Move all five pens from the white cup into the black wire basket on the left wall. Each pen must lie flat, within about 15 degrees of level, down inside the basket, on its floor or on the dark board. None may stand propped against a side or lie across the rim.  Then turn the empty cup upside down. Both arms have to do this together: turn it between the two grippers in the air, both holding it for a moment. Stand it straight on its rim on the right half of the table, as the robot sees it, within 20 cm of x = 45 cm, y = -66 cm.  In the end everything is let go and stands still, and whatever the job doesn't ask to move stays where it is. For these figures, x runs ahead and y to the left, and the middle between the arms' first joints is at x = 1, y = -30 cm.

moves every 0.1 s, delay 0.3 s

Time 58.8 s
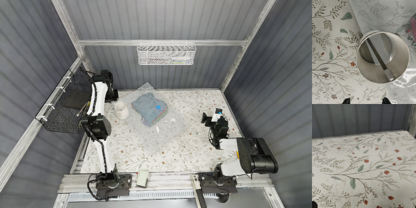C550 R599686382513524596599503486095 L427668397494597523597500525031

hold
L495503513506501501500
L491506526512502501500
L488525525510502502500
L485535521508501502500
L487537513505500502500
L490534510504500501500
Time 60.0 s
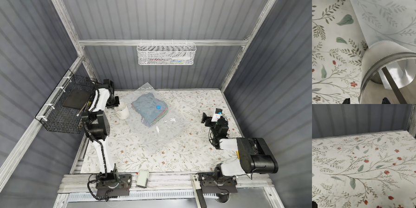C550 R599686382513524596599503486095 L423689401494597522597500526031

L499509500
L499505500
L499505499
L499504499
L499503500
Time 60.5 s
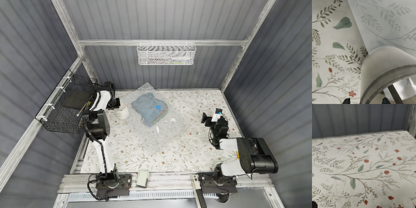C550 R599686382513524596599503486095 L423695402494597523597499526031

L499502500
L499502500
L499502499
hold
hold
L499497501
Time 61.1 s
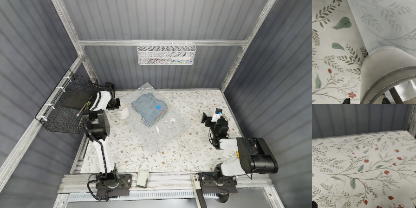C550 R599686382513524596599503486095 L423696402494597523597499526031

L499497501
L499497500
L500497500
L500497500500499500469
L500497500500500500469
L500497500500500500487
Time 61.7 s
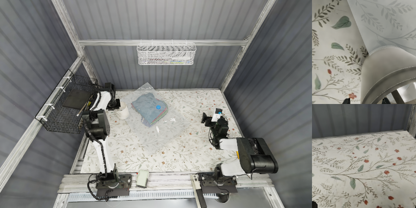C550 R599686382513524596599503486095 L423696402494597523597500525031

L500498501
L501497501
L501498501
L500498501
hold
